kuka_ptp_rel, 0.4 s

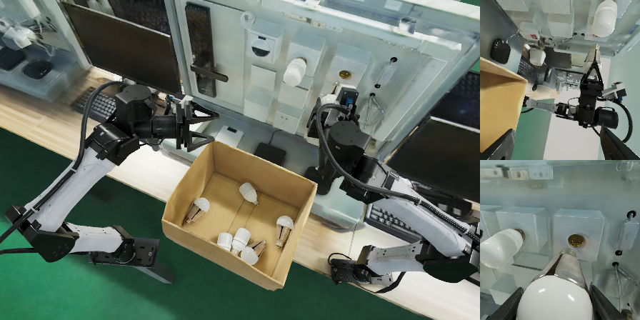R joints 60 78 90 -16 67 4, 299 -189 487, 99 -11 -2, -11 -99 -1, 60. L joints -33 74 85 -27 42 -85, 242 103 432, 24 -95 -20, 14 -17 97, 77. Camera -173 8 982, 51 3 -86, 8 -100 1

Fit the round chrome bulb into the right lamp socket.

R: PTP_REL {A1 -0.02, A2 0.10, A3 0.06, A4 -0.01, A5 0.36, A6 -0.22}
R: GRIP(33.6)
L: PTP_REL {A1 0.03, A2 -0.01, A3 -0.06, A4 -0.16, A5 0.00, A6 -0.09}
L: GRIP(78.0)
